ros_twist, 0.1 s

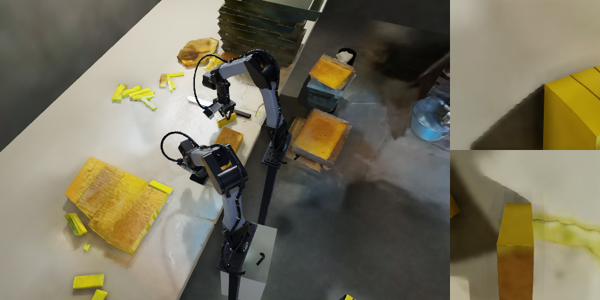R 287 -318 41, -15 11 -98, 86 -47 -18, 35. L 232 25 27, -4 -34 -94, -8 -94 34, 0. Camera -130 682 1187, 24 -56 -79, -92 -39 0

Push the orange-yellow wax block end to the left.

right_twist: {linear: {x: -0.002, y: 0.002, z: -0.004}, angular: {x: -0.03, y: -0.01, z: -0.02}}
right_gripper: {position: 0.010}
left_twist: {linear: {x: 0.000, y: 0.000, z: 0.000}, angular: {x: 0.00, y: 0.00, z: 0.00}}
left_gripper: {position: 0.000}
